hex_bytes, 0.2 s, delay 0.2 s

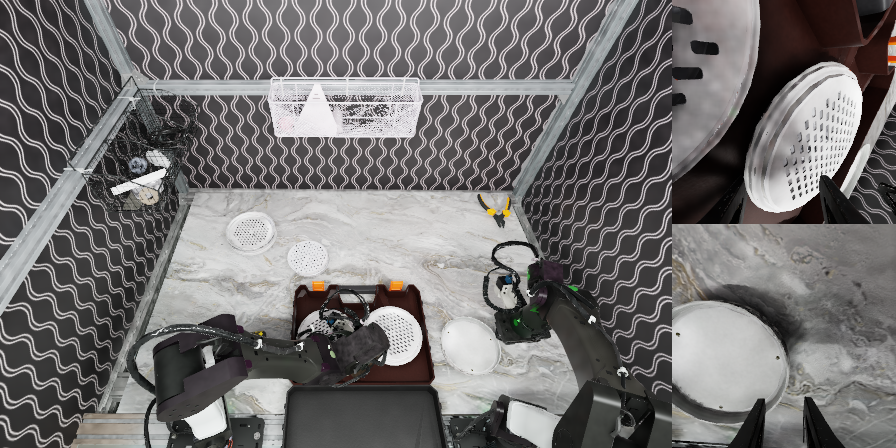R 402 798 322, -2 99 15, 100 1 9, 30. L 98 837 305, 50 75 43, 58 -66 47, 55. Camera 879, 0 77 64, 100 0 0

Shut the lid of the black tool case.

800800800800800800B0380682C7517F88067FC6C0
